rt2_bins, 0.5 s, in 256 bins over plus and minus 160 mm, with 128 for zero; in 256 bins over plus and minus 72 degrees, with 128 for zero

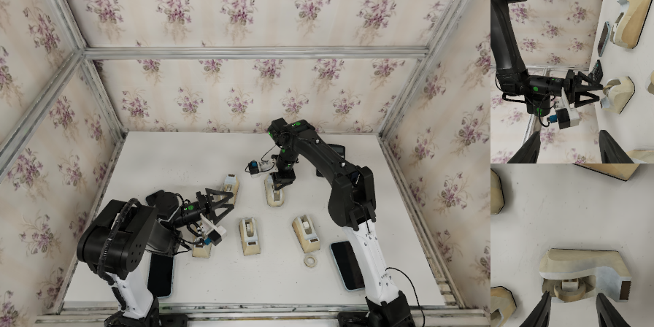R 430 -63 80, -3 18 -98, 100 10 -1, 44. L 305 91 159, 34 -94 -1, -2 0 -100, 57. Camera -135 59 870, 64 -2 -77, -1 -100 1

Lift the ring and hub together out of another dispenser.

0 126 128 116 127 131 128 134 128 128 128 128 128 128 97
